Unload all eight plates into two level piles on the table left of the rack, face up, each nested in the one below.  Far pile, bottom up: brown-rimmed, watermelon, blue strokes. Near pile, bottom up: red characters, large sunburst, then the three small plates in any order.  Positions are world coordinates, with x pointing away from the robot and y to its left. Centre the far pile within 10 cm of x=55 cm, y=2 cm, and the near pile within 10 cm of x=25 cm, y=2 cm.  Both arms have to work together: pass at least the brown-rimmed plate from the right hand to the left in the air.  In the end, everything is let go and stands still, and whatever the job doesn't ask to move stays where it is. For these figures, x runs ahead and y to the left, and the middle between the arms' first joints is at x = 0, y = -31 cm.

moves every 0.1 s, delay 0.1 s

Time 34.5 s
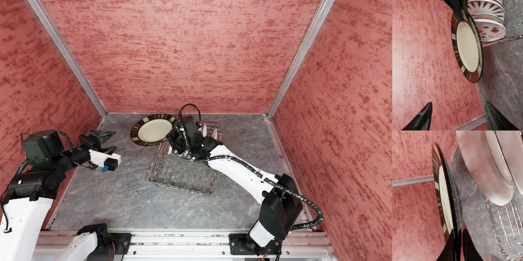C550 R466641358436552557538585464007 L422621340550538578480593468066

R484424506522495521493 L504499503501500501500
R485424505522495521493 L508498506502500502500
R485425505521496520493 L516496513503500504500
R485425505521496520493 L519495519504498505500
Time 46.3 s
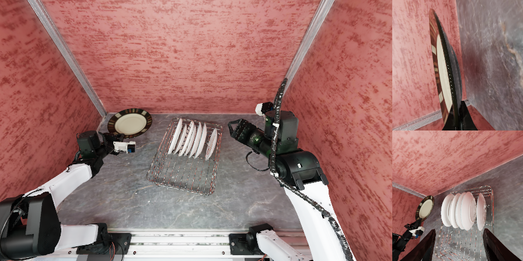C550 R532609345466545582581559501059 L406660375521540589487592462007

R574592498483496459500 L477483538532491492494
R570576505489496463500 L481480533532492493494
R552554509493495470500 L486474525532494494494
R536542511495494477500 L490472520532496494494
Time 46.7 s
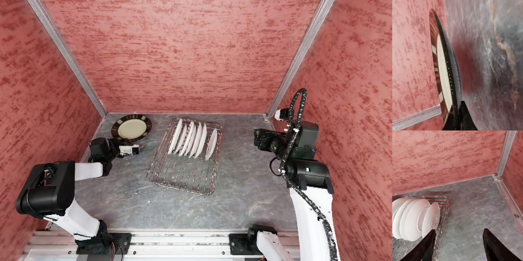C550 R564619347499547588599515493059 L401682383515539591492592462007

R514545508490493488500 L492465517531497494494
R503555504484494496500 L492460515530498494494
R497564501479495503500 L492468511523497494494
R496571499476496506500 L492479507515497495494
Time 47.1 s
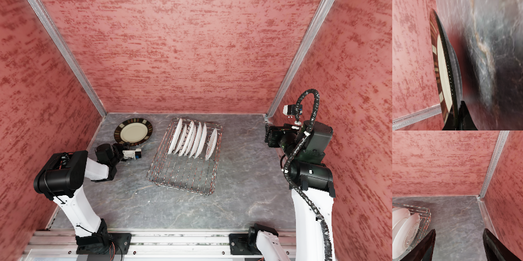C550 R571612350506533594600495495059 L401692385515536592492593465007

R496574498474497507500 L492498499504496495494
R496575498474497508500 L492516492496496495494
R496575497474497508500 L492508496498496495494
R496575497473497508500 L492505497499496495494
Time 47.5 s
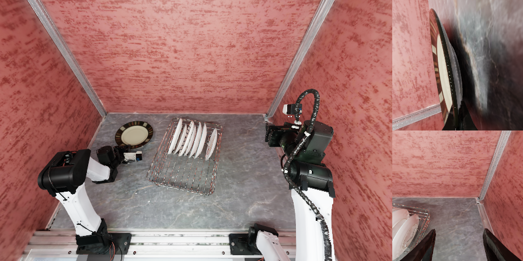C550 R571611351506532595600493496059 L401696383514539591492592462007

R496575497473498509500 L492505497499496495494
R496575497473498509500 L492505497499496495494
R497575497473498509500 L492505497499496494494
R497575497473498509500 L492505497499495494494
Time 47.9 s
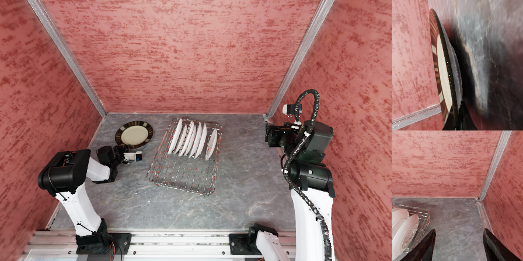C550 R571611351506531595600493496059 L401696383514538591491592463007

R496575497473498509500 L492505497499495494494
R496575497473498509500 L492505497499495494494
R496575497473498509500 L492505497499496494494
R496575497473498509500 L492505497499496494494
R497575497473498509500 L493505497499496494494
R496571497474498509500 L492505497499496494494
R496559493478499507500 L492505497499496494494
R496546490482499506500 L492505497499496494494
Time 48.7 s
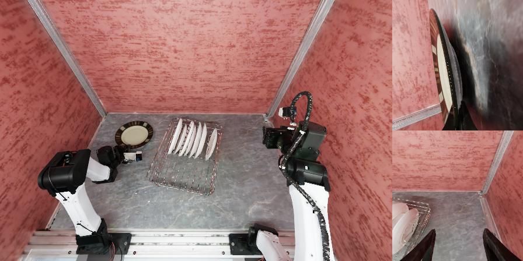C550 R571618353504539592600495498059 L401696383514538591491592463007

R496543489483499506500 L492505497499496494494
R496542489483499506500 L492505497499496494494
R496542489483499506500 L494505497499496495494
R496542489483499506500 L495504498499496497494
